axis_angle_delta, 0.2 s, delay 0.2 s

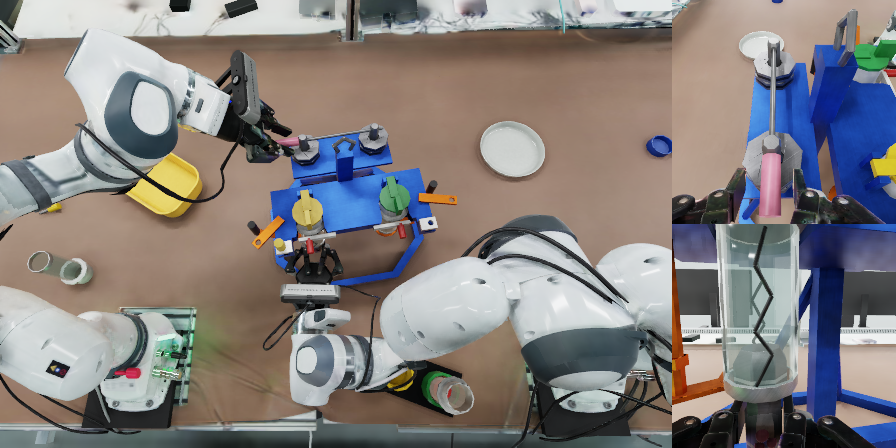R 232 95 128, 100 -2 -5, -2 -100 0, 30. L 370 142 327, 9 -66 -75, -99 -15 1, 39. Camera -14 30 934, 33 2 -94, 0 -100 -2

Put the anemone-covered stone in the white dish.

right gripper: 3.1
left position: -0.6 4.3 3.5; rotation: 0.09 0.30 -0.95 0.9; gripper: 4.0
